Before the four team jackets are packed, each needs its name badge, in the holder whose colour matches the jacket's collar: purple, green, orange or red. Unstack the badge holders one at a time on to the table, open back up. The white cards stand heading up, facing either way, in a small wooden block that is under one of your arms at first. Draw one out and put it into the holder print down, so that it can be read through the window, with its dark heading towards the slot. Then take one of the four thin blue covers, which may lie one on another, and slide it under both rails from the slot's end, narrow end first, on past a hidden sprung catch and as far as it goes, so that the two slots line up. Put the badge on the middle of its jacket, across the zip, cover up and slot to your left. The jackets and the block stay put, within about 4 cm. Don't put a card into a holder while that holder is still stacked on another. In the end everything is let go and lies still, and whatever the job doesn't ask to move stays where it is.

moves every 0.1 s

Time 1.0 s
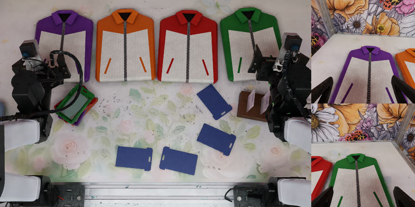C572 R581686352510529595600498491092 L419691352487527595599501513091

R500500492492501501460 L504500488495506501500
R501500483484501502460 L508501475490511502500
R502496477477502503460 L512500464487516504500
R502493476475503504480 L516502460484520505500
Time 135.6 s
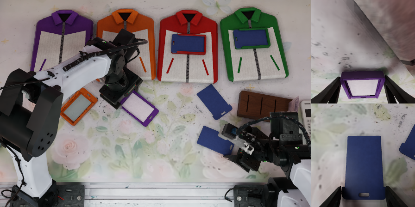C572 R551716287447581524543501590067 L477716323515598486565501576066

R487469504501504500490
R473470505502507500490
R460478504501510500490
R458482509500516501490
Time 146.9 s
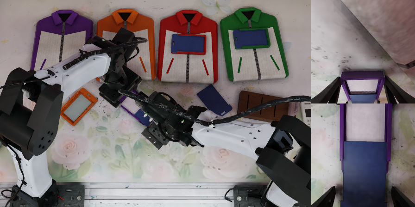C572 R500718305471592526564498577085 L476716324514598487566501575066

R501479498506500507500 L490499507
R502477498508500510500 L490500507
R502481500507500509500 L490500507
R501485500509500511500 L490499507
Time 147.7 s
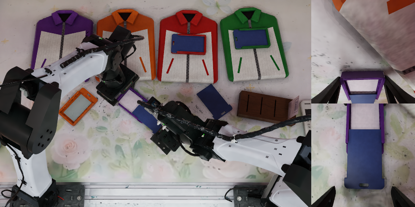C572 R503714303459585535564499577085 L474716326513598488565501576066

R492491506506501506500
R495492504505501504500
R497494503504501503500
R498495502504501503500
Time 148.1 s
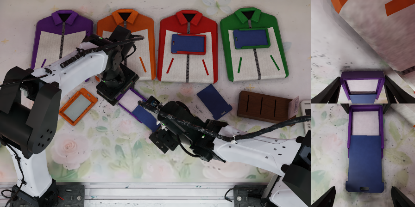C572 R502713304457583537564499577085 L474716326513598488565501576066

R499495502503501502500
R500496501503500502500
R499496501
R499496501
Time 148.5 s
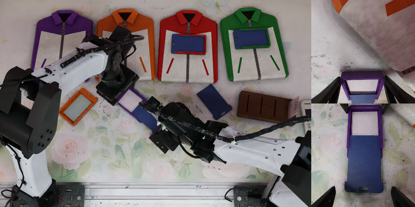C572 R502714304457582538564499577085 L474716326513598488565501576066

R498494501
R498495501
R499497500
hold
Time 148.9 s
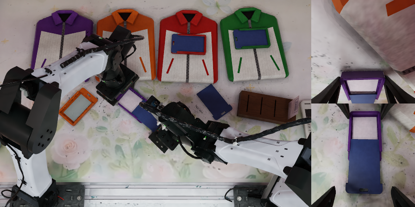C572 R501712304455580539564498577085 L474716326513598488565501576066

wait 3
R500505500
R499508499
R499508500
R499511500
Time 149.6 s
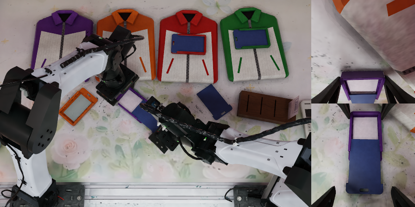C572 R501712304455580540564499577085 L474716326513598488565501576066

R500513500
R500515500
R500514500
R500513500
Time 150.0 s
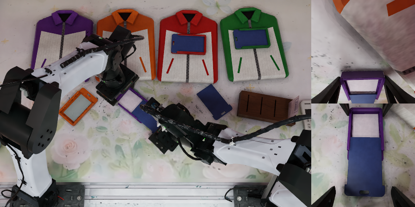C572 R501714304455580539564499577085 L474716326512598488565501576066

R500510500
R500509500
R500507500
R500507500
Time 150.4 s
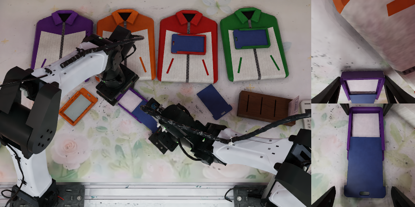C572 R501715304454580540564499577085 L474716326512598488565501576066

R501508500
R501508500
R501506500
R501503500
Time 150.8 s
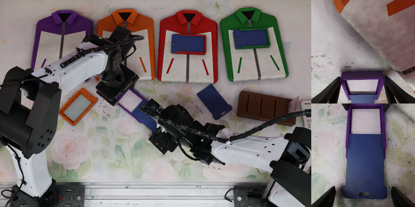C572 R501717304455581539564498577085 L474716326512598488565501576066

hold
hold
R500500500500501500495
R500500500500501500495
R500500500500501500493
